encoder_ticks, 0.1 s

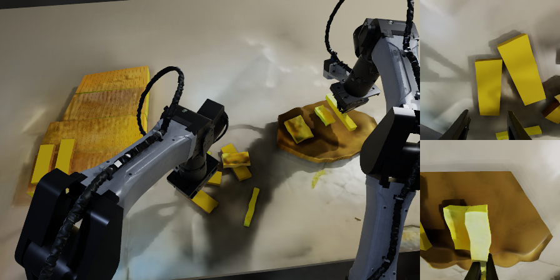R joints -16 143 142 -87 0 -30, 465 -384 87, 2 -1 -100, 24 -97 2, 8. L joints -37 115 90 -64 1 -81, 304 23 61, 0 -1 -100, 70 -71 0, 45. Camera 23 22 707, 53 -6 -84, -12 -99 0
1864,3676,3662,1053,2053,1712,8,1630,3356,3069,1314,2054,1127,45

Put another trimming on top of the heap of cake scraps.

1855,3696,3674,1053,2049,1685,7,1628,3370,3053,1336,2052,1114,45
